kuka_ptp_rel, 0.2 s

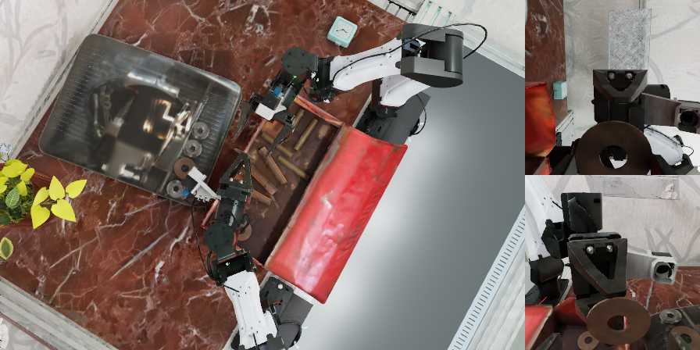R joints 27 79 27 52 -63 0, 217 -29 230, 0 100 0, 100 0 0, 74. L joints -38 71 21 48 35 -90, 216 15 224, 29 -96 -1, 2 -1 100, 51. Camera 102 123 1292, 6 -10 -99, -86 -51 0

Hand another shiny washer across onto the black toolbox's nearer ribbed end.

R: GRIP(73.5)
L: PTP_REL {A1 0.04, A2 -0.01, A3 0.12, A4 -0.12, A5 0.01, A6 -0.02}
L: GRIP(39.7)
